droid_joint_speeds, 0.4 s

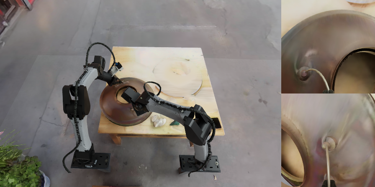R joints 56 112 91 -50 17 116, 290 43 120, 42 10 -90, -80 -43 -42, 3. L joints -2 123 101 -50 40 42, 471 171 114, 20 -65 -73, -81 -54 25, 3. Camera -124 1 935, 52 3 -85, 3 -100 -2

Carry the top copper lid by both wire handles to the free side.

[-0.16, 0.18, 0.80, -0.82, -0.20, -0.29, 1.00, 0.05, 0.25, 0.82, -0.81, 0.28, -0.21, 1.00]
